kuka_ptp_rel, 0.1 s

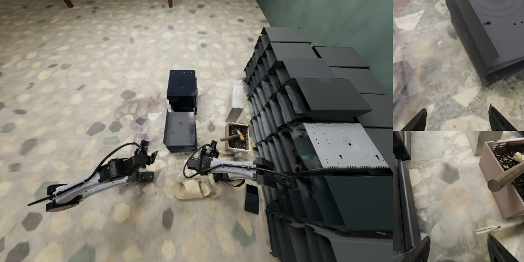R joints 78 72 43 -71 53 104, 164 -189 137, 75 -27 -60, -35 -94 -2, 63. L joints -66 34 36 -57 -31 -36, 149 194 160, 67 -23 -70, -33 -94 0, 68. Camera -25 -86 853, 41 -1 -91, -2 -100 1

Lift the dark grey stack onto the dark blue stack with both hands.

R: PTP_REL {A1 1.58, A2 0.19, A3 -1.27, A4 1.83, A5 0.71, A6 -0.69}
R: GRIP(63.6)
L: PTP_REL {A1 -3.64, A2 2.33, A3 -1.68, A4 1.45, A5 -2.79, A6 -4.15}
L: GRIP(67.2)
